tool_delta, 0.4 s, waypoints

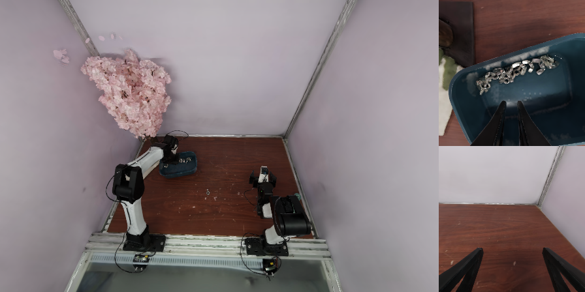R 245 820 456, 16 22 96, 99 -7 -15, 93. L -310 848 563, -4 95 31, 99 7 -8, 20. Camera 930, -1 77 63, 100 1 0

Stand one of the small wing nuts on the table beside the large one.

R500500500 L511488524502506492499
